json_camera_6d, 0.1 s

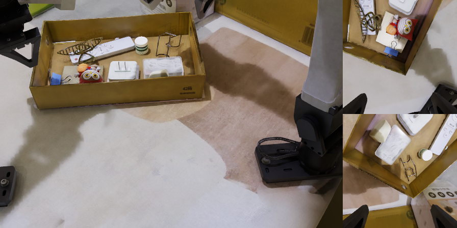R 24 -221 711, -6 54 84, -71 -62 35, 91. L -252 -124 629, 7 54 84, 44 74 -51, 92. Camera 566, -1 -64 -77
{"right": {"position": [0.024, -0.221, 0.711], "rotation": [-0.706, 0.570, -0.421, -0.706, -0.618, 0.347], "gripper": 0.091}, "left": {"position": [-0.252, -0.124, 0.629], "rotation": [0.898, -0.399, 0.186, 0.435, 0.740, -0.513], "gripper": 0.092}}

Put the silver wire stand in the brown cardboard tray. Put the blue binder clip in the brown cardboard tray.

{"done": true}
